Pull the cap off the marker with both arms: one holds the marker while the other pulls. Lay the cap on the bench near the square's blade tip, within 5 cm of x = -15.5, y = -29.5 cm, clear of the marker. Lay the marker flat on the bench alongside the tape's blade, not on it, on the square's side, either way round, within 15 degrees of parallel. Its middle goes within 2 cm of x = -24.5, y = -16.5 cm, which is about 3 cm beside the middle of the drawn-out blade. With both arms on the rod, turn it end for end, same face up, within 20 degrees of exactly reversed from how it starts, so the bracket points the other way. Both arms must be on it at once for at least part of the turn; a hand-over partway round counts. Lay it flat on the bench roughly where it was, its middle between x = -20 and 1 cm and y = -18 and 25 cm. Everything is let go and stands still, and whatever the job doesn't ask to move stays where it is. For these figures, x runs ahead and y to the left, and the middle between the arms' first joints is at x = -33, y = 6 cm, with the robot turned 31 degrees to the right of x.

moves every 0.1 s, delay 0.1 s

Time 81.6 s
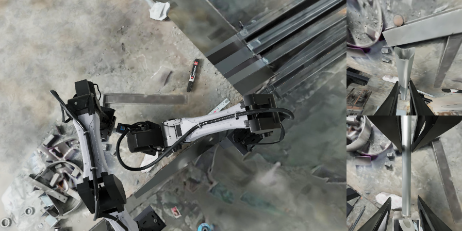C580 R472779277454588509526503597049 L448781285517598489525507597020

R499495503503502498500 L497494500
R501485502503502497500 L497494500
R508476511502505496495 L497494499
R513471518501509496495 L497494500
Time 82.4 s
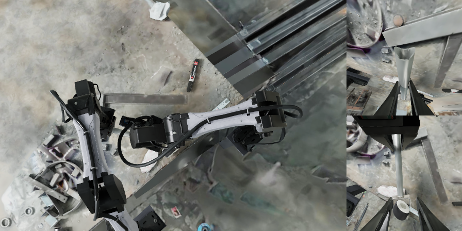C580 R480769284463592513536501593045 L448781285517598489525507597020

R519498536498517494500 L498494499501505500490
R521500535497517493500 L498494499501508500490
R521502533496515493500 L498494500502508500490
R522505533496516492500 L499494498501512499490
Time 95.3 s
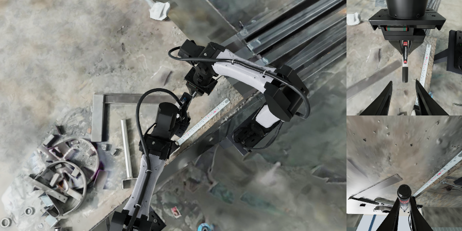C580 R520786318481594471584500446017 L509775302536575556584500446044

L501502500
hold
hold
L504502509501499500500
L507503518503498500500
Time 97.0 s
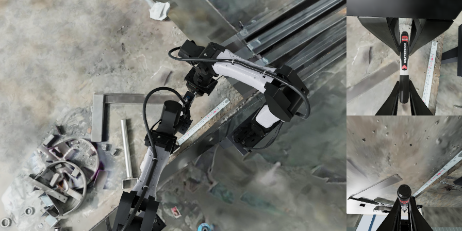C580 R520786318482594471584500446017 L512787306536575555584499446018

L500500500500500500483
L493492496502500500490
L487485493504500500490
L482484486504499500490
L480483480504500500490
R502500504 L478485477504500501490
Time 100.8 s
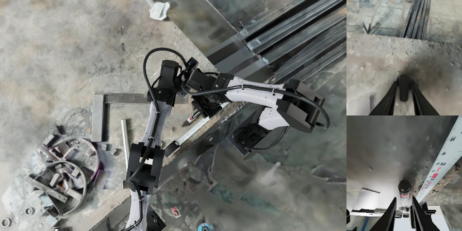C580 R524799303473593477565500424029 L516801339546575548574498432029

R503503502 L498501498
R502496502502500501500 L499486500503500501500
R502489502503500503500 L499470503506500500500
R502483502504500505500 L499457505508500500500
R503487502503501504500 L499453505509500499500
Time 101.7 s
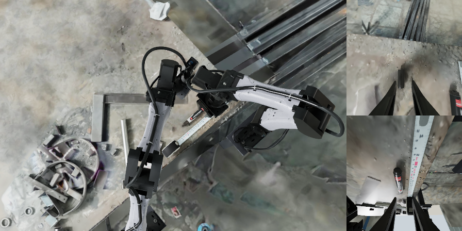C580 R525785304472593478565502424045 L515789337546575548574498432045

R510459520501499500514 L474427485505500501514
R509465518 L475443485504500501500
R501475515503497504500 L482456493506500500500
R502486508502497502500 L491474494504501500500
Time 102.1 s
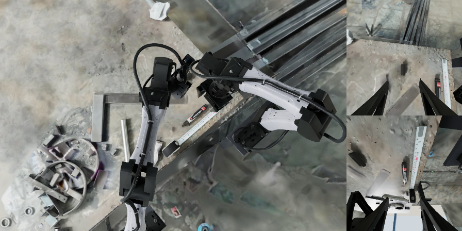C580 R530776308474594478564500423059 L510776333545575549574499433059

R503488507501498501500 L494487492501501500500
R503488507501498501500 L493488491500501500500
R502488508 L493485493
R499490507 L494481496
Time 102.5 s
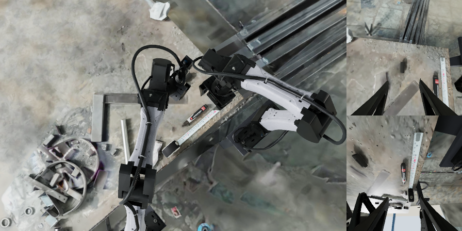C580 R532775309475594477565498424059 L510779331546576546574496433059

R497491506 L494479498504501500500
R497492505 L494477499504501500500
R497492504 L493477499504501500500
R497492504 L493477499504500500500
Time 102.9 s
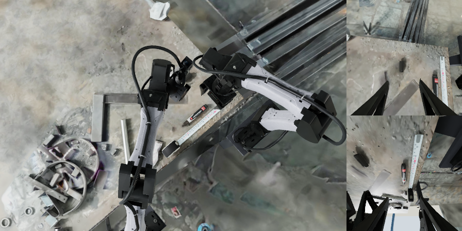C580 R532774309475594477565499424059 L510779330546577545573495432059

R497492504 L493476500505500500500
R497492504 L493476500505500500500
R497492504 L493477500505500500500
R497492504 L493476500505500500500
R498494504 L493476500505500500500
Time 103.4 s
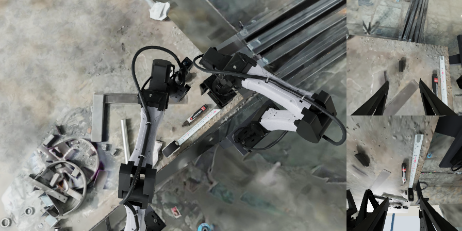C580 R531773310474594478566500424059 L510780330546577544573495432059

R499497502 L493475501505500500500
L493475501505500500500
L493475501505500500500
L493475501505500500500
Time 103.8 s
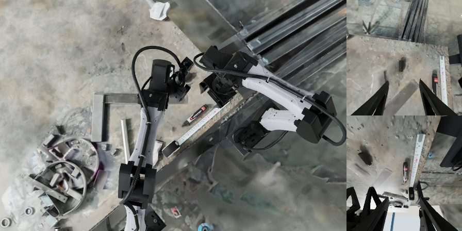C580 R531773310474594478566501425059 L510780330546577544573495432059

L493475501505500500500
L494477501505500500500
L496482502504500500500
L499491501
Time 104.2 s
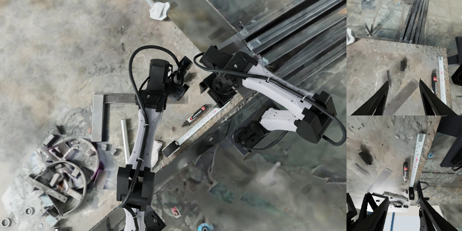C580 R531772310473594478566501425059 L509774330546575548574498432059

L500498501
hold
hold
hold
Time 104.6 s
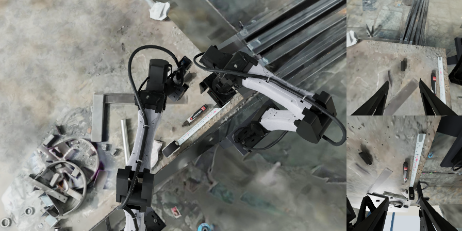C580 R531772310473594478566501425059 L508774330546575548574498432059

hold
hold
L500498501
L500498501
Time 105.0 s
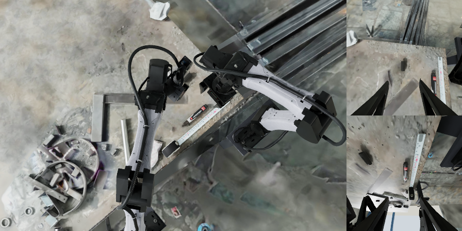C580 R531772310473594478566501425059 L508774330546575547573498432059

L500498501
L500498501
L500498501
L500498501
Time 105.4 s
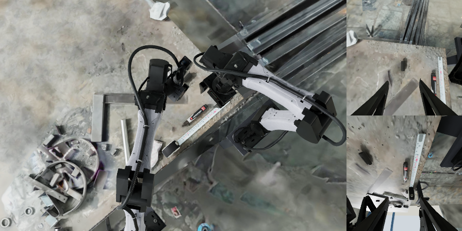C580 R531772310473594478566501425059 L508774330546575547573498432059

L500498501
L500498501
L500498501
L500498501
L500498501
done
